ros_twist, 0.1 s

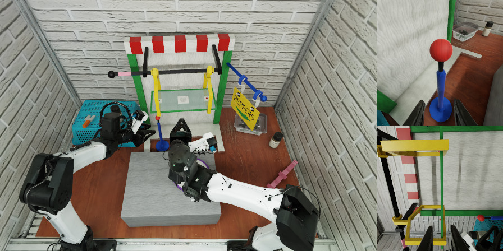R 328 -37 352, 100 -3 1, 1 0 -100, 22. L 443 108 172, 55 -75 -37, -81 -59 0, 35. Camera -115 -57 903, 62 0 -78, 0 -100 1

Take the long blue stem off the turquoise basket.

right_twist: {linear: {x: 0.000, y: 0.000, z: 0.000}, angular: {x: 0.00, y: 0.00, z: 0.00}}
right_gripper: {position: 0.023}
left_twist: {linear: {x: 0.000, y: 0.000, z: 0.000}, angular: {x: 0.00, y: 0.00, z: 0.00}}
left_gripper: {position: 0.036}
